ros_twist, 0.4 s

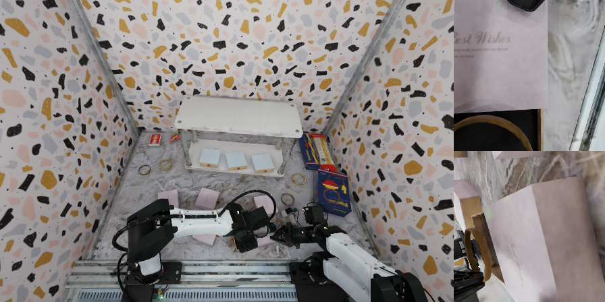R 121 -151 47, 11 82 -56, -13 -55 -82, 2. L 99 -50 61, -1 -29 -96, -97 -23 8, 4. Camera -117 52 870, 64 -2 -77, -1 -100 2

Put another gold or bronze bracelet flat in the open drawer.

right_twist: {linear: {x: 0.000, y: 0.000, z: 0.000}, angular: {x: 0.00, y: 0.00, z: 0.00}}
right_gripper: {position: 0.003}
left_twist: {linear: {x: 0.012, y: 0.001, z: -0.015}, angular: {x: 0.00, y: 0.02, z: 0.01}}
left_gripper: {position: 0.000}
